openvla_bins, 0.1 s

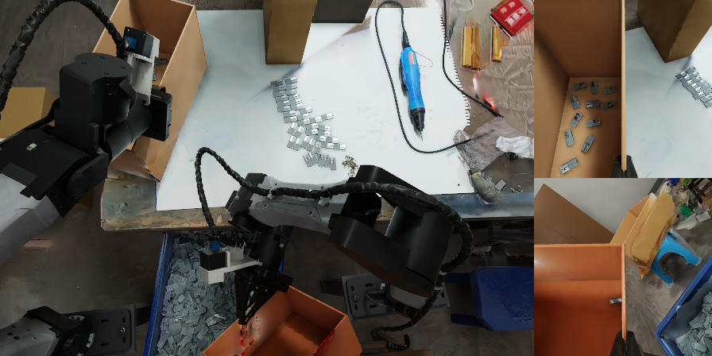R -38 227 570, -35 92 -17, -60 -8 80, 3. L -175 -140 568, 18 -55 82, 96 28 -3, 2. Camera 727, 6 -28 -96

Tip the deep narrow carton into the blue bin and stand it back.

128 128 128 116 160 122 0 128 128 128 128 128 128 0
